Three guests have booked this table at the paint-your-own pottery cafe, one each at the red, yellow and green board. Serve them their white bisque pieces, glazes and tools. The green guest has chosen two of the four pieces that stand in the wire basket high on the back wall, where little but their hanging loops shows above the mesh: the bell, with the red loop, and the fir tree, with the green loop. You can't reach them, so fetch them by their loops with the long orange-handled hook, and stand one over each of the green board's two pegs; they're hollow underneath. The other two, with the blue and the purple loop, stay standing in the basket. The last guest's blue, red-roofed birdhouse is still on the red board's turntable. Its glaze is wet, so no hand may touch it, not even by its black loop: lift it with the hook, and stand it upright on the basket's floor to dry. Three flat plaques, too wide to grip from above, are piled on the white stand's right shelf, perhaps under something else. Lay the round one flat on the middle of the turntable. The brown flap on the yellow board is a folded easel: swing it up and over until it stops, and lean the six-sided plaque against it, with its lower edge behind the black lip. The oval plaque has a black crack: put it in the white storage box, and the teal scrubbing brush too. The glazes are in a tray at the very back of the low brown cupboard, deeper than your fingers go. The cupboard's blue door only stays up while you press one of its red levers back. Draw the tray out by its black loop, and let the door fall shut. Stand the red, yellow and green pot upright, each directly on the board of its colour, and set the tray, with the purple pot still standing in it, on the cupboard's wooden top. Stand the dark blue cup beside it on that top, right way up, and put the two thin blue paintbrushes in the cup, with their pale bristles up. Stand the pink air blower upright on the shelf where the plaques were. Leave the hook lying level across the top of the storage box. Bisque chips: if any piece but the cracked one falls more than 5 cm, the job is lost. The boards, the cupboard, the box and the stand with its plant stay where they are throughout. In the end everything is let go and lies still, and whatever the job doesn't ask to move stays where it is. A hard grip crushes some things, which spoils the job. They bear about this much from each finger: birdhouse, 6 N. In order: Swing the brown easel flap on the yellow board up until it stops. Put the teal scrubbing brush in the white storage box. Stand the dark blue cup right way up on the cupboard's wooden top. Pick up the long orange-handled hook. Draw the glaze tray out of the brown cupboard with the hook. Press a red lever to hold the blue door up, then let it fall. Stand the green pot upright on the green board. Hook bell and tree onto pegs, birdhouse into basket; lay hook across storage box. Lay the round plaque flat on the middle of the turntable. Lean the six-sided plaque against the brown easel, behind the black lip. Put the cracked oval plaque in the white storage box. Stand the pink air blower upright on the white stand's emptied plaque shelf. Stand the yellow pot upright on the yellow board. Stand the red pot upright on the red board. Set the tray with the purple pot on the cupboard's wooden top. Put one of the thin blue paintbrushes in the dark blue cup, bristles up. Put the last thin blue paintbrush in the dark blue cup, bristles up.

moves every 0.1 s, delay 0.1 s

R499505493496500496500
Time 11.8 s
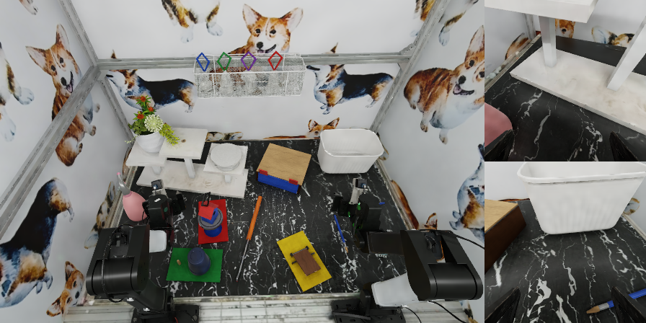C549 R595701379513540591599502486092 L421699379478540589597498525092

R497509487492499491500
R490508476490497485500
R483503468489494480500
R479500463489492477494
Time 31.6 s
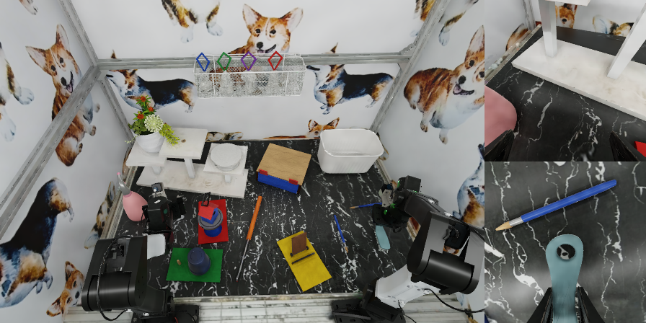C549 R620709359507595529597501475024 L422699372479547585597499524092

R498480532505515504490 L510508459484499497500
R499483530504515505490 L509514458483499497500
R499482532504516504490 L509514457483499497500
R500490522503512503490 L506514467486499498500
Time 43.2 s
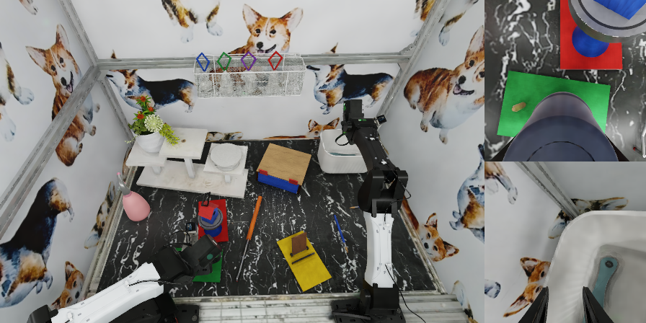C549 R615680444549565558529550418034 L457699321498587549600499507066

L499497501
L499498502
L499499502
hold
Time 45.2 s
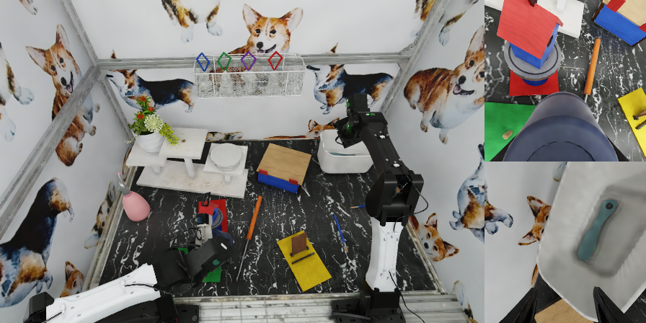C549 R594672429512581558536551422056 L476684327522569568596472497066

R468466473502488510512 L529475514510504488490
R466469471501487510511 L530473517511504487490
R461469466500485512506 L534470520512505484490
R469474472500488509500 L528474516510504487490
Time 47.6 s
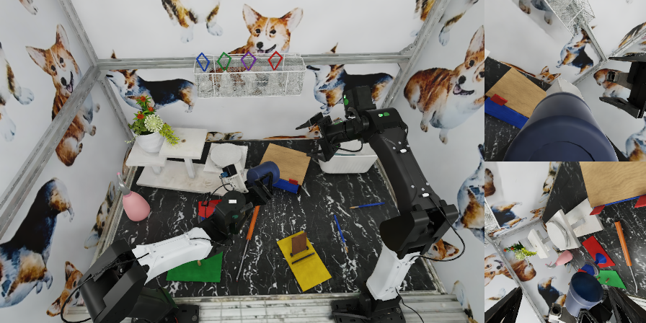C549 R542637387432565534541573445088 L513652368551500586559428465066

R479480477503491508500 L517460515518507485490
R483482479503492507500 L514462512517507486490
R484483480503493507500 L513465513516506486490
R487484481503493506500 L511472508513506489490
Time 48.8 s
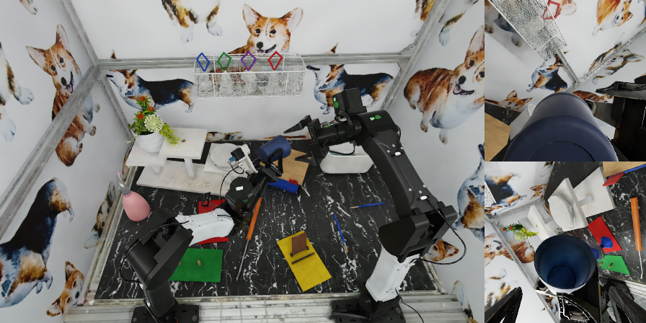C549 R532635381424560526541575448088 L521642382550473582543425449066

R493485484504495504500 L504487500507504497490
R494485485504496504500 L503490498506504498490
R496485487504496504500 L503492497505504498490
R496486487504497504500 L503491496505504498490
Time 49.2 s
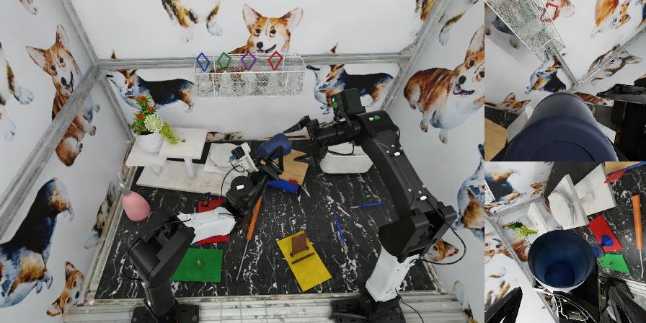C549 R531635380423559525541575449088 L522641384549471582542426448066

R496486487504497504500 L503491496505504498490
R497486487504497503500 L503491496505504499490
R497486490503497503500 L503492496505504499490
R498491494502498502500 L502494497504503499490
R498497498 L501497498502502500490
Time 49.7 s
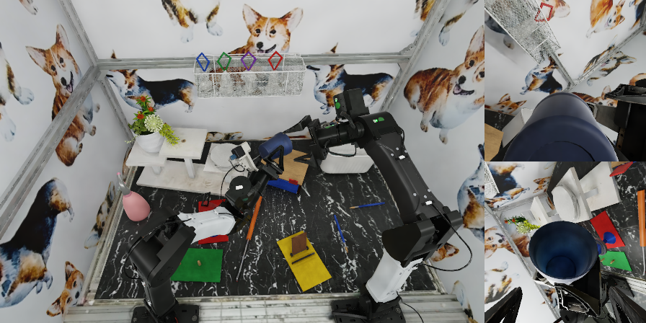C549 R531632377421557525540577451088 L522639383551468580539426445066

hold
hold
hold
hold
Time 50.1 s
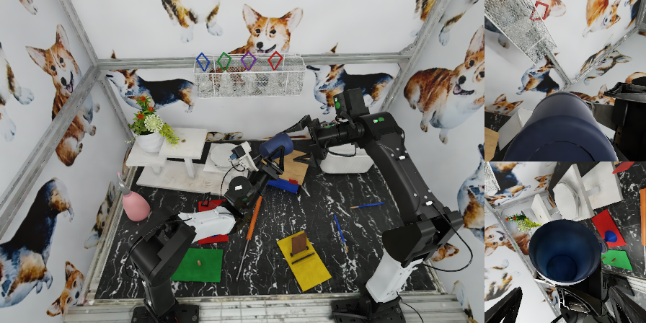C549 R530631377421556524540578452088 L523639383553466578538427443066

R497501505501501501500
R493503510500503502500
R488507512499504503500
R486512512497504503500
R486513512496504503500
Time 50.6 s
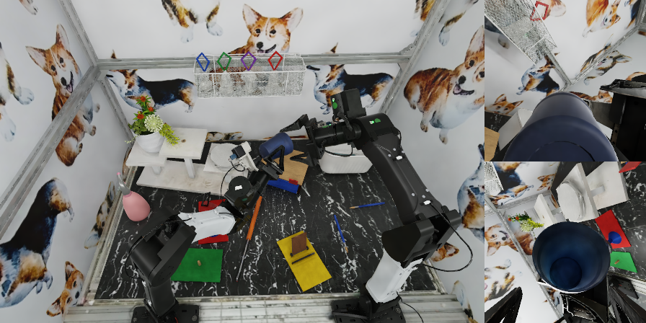C549 R527632378420554525538579452088 L523639383553466578538427443066

R488511512496504502500
R490511512497504502500
R494512511497504501500
R494515510496504500500
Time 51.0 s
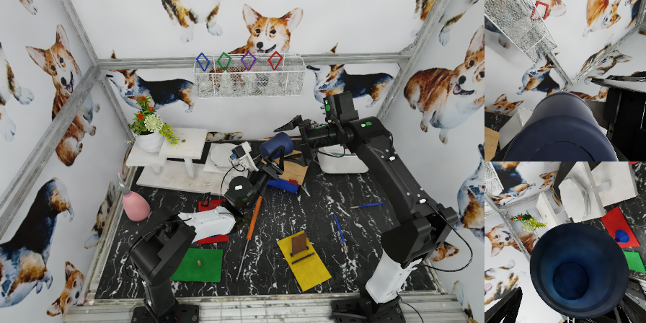C549 R523633379418551525535579450088 L523639383553467578538427443066

R494513509496504500500
R493513508496503500500
R495513508496503500500
R496514507496503499500
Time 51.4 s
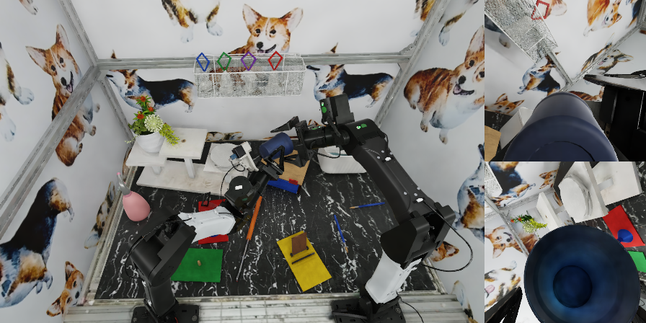C549 R521634380417550525533579448088 L523639383553467578539427443066

R496516506496502499500
R497515506496502498500
R498514506496502498500
R499513507497502498500
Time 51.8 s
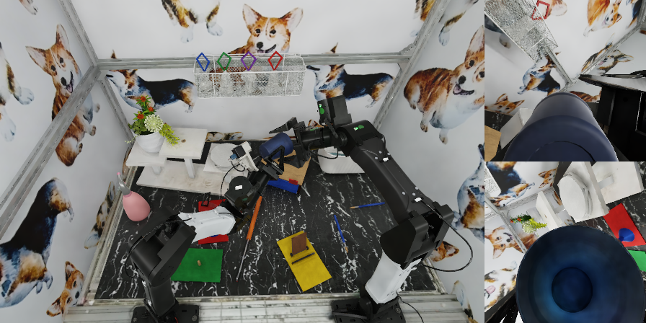C549 R520635380417550524532579447088 L523639383553467578539427444066

R500512507497502498500
R500512507497502498460
R500513507497502498460
R499511508498502499460
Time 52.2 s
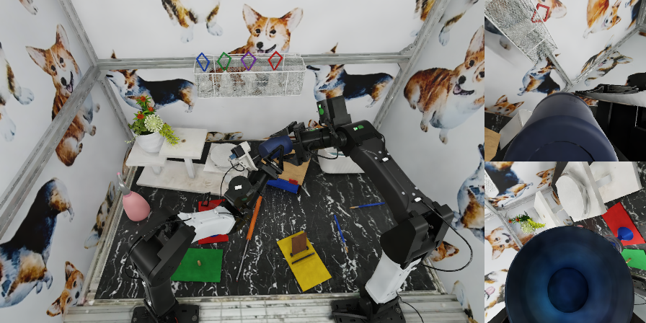C549 R520636379417551523532578446067 L522638383552466579539427443066

R500509509499502499460 L503502499
R500509508499502499460 L503502498
R500507506500502499460 L503501498
R501506504 L503499497
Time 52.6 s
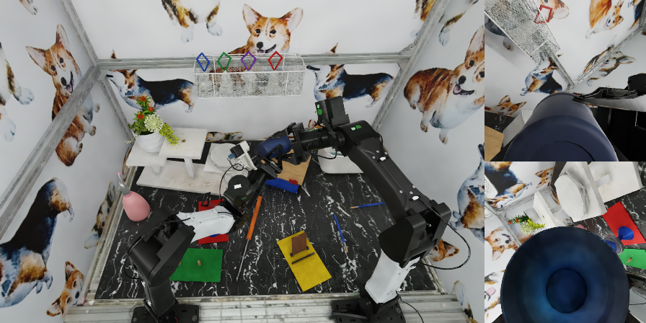C549 R519637380417551523532577445065 L521639384551468580540427445066

R502504504 L503498497
R502502503 L503496496502501499490
R502501502 L503495496502502498490
R502501502 L503495496502502498490
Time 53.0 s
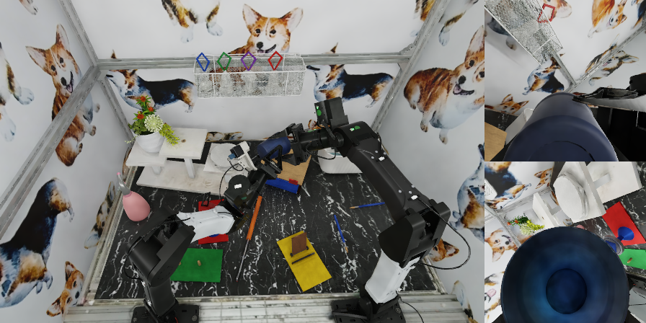C549 R519638381417551523532577444064 L521640384551469580541427446066

R502501502 L503495496502502498490
R502501502 L503495496502502498490
R502501502 L503495496502502498490
R502501502 L503495497502501498490
R502501502 L503495497502501498490
R502501502 L502495497502501498490
R502500502 L502494496502502499490
L502494496
L502494496
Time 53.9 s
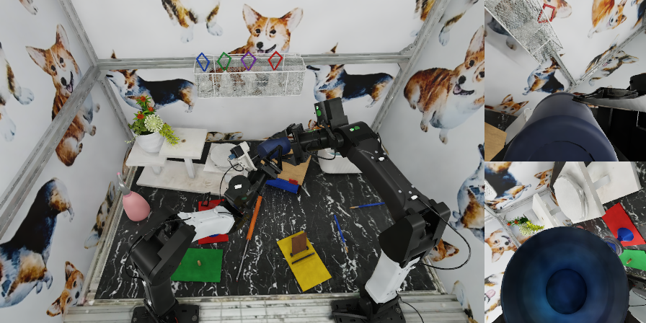C549 R519638381417551523532577445064 L521640384551469580541427446066

L502494497
L502495497
L502495497
L502495497
R500501501500500499528 L502495497
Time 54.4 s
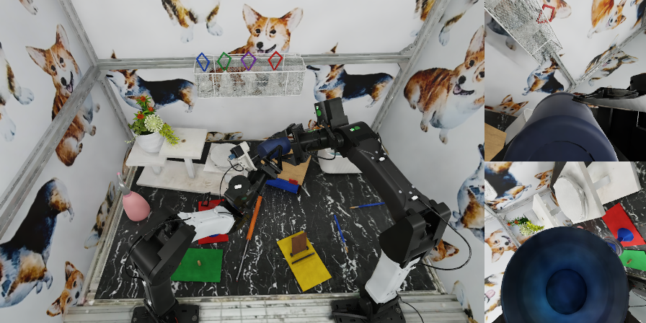C549 R519638381417551523532577445064 L521640384551468580541427445066

R500501501500500499528 L502496497
R500500501500500500524 L502496497
R495496492497496504500 L492508511496495502490
R494494489496494505500 L489512515495494503490
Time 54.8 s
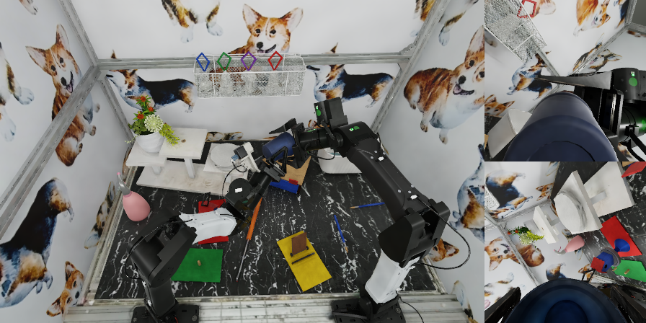C549 R521640384421554530533577446091 L525636379555462574534429439066

R494494489496495505500 L490511514495494503490
R495494490496495504500 L491511513495494503490
R495494491497496504500 L493512512495495503490
R497495492497497503500 L496511509496496502490
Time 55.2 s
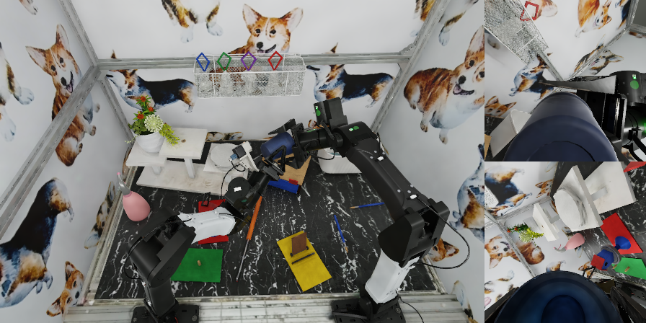C549 R520639383420553527533577446091 L523636381554463576536429440066

R498495495498498502500 L498509506497497502490
R500496497 L499506504498498501490
R500497499 L500504503
L500503501
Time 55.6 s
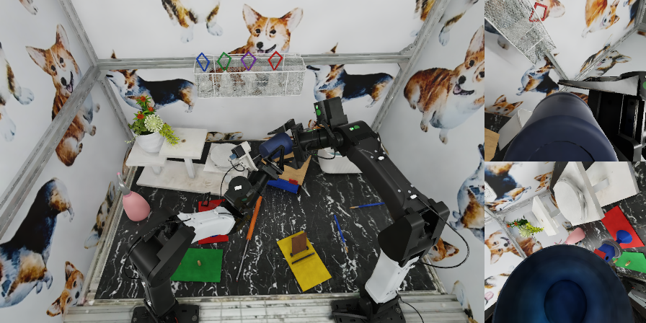C549 R519638381418552524533577445091 L522638382552466578539428443066

L501502501
L501502500
L501502500
L501502500
L501502500
L501502500
L501502500
L501502500
hold
L501502500
R499500503 L501502500
R498500505502501500500
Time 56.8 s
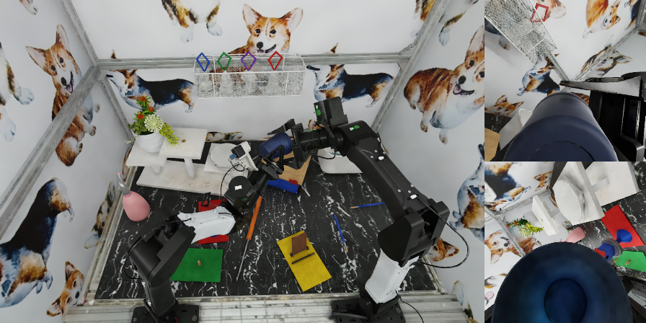C549 R519638382418552524533577445091 L522638383552466579539427443066

R497502505
R497504504501500500500
R497504503
R498504502
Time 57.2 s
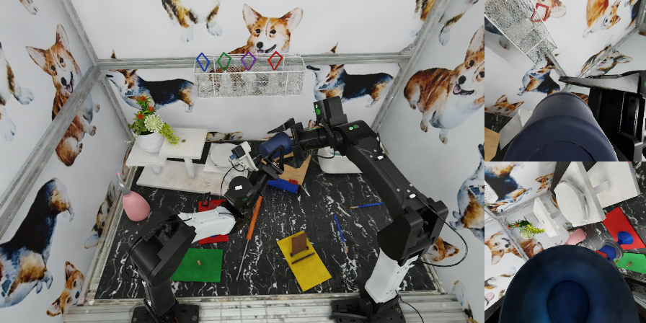C549 R519638383418552525532577445091 L522638383552466579539427443066

R498503501
R498501501
R498501501501500500460
R498501501501500500460
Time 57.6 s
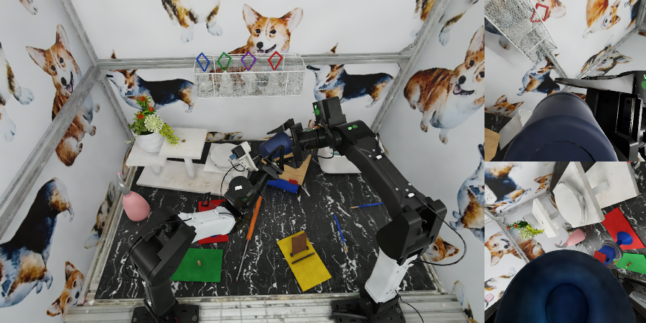C549 R519639383418552524532577445082 L522638383552466579539427443066

R498501500500500500460
R498501500500500500460
R498501500500500500460
R498501500500500500460
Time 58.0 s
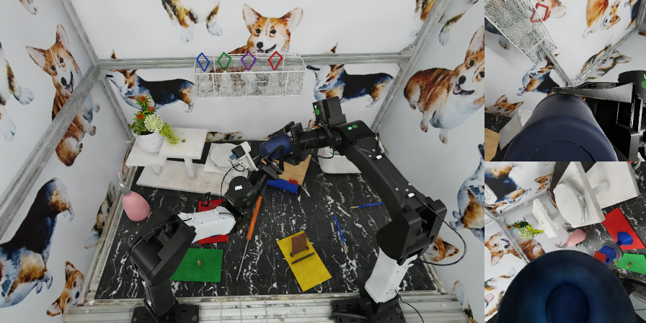C549 R519639383418552525532577445072 L522638383552466579539428443066

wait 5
L500501500500500500524
L500501500500500500524
L496500493500500499522
R502501500 L493500487501499499500
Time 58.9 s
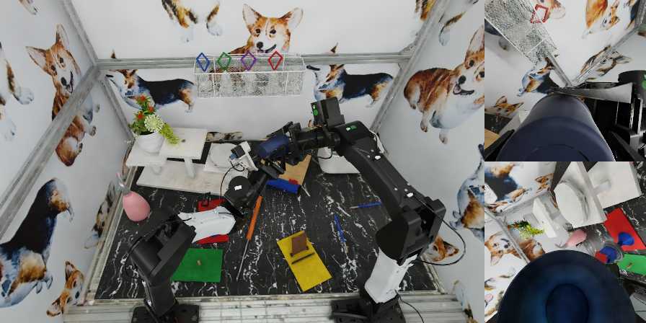C549 R518639383418552525533577445072 L522638383552466578539428443088

R504500501 L489505480500500499500
R504500500 L487504474
R504500500 L485496473
R502500499 L484492477503499497500
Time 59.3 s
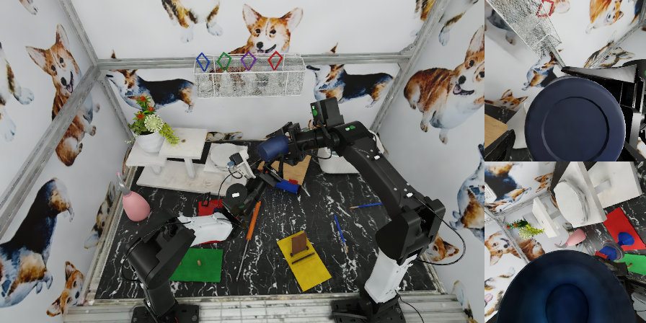C549 R518639383418552524533577445072 L520644378553468579540427444089

R502500499 L485493482502499498500
R502500499 L486496486
R502500499 L490497489
L492496491
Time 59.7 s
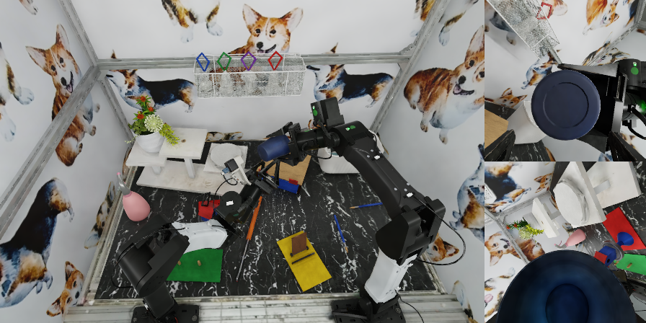C549 R518639383418552524533577445072 L517644374553467578539427443089

R509502504503500497490 L494495493
R517505510507501493490 L495494494
R526508520512502488490 L495493495
R531510528517503484490 L495494495
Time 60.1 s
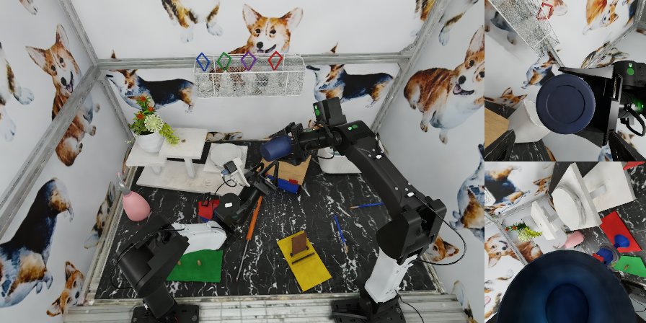C549 R521641384420554526535577446072 L517645373553467578538427443089

R531510533521503481490 L495494495
R530511535524503479490 L496494496
R528514535523502477490 L497496498
R528518536522501476490
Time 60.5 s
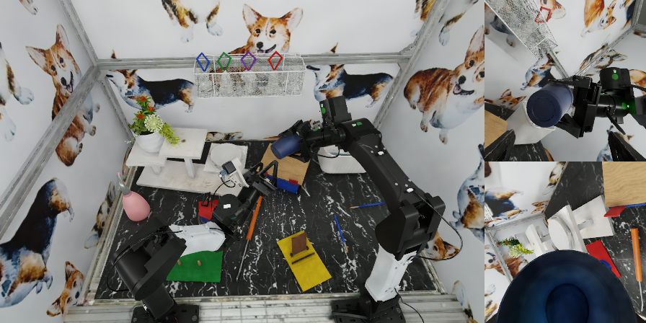C549 R531646393431562537546577456072 L516643372552466578538427443089

R520513529518501482490 L500502500
R520512530518501481490 L500502500
R521513531519501480490
R524518535520501477490
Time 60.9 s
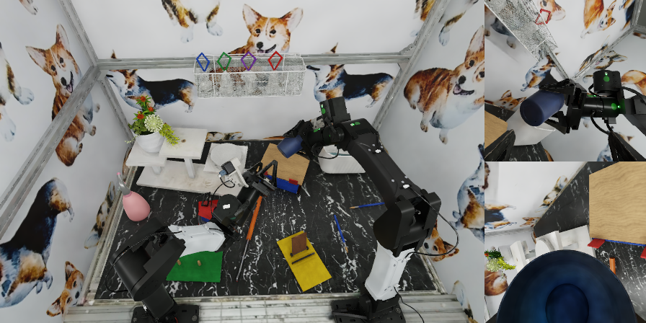C549 R537652400443568547560573468072 L515643372552466578538428443089

R527524538519502475490
R527525539519502474490
R527522539520502474490
R526520539521502474490
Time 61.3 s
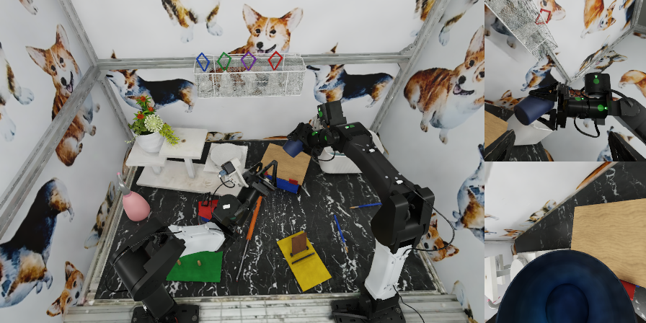C549 R544662409460572557577560479072 L515643372552466578538428443089

R527518539521502474490
R526516540521502473490
R526515540521503473490
R524515538521503473490
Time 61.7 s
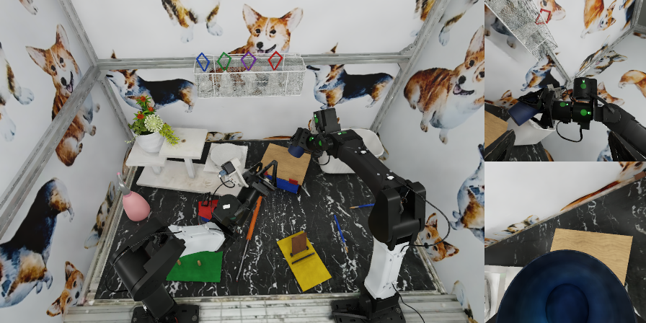C549 R550670417475570566589544486072 L515643372552466578538428443089

R522514536521503473490
R518515534520502473490
R515514532520502474490
R511515525518502476490
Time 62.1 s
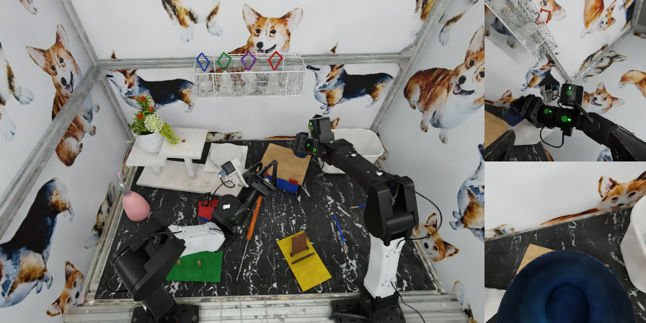C549 R557680425492565576597522491072 L515643372552466578538428443089

R506515519516502479490
R502505514513501486490
R499502511511501491490
R499501509509502495490
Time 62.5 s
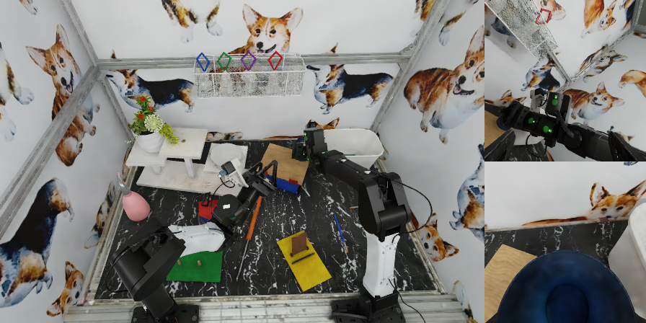C549 R560689429503559581600505493072 L515643372552466578539428443089

R498502507507502496490
R497507505505501497490
R497508504504501498490
R497507503504501499490
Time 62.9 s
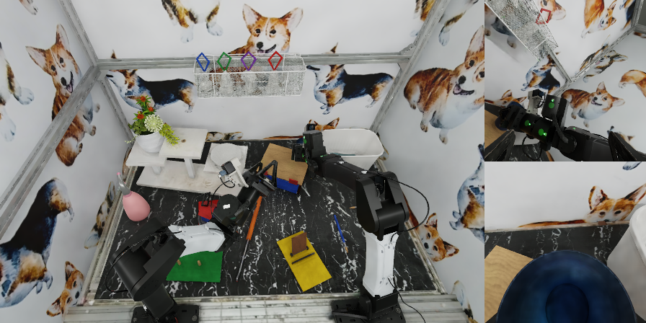C549 R560692430504556583600502494072 L515643372552466578539428443089

R497503504504502499490
R497502503504502499490
R497502503503502499490
R497504502503501499490
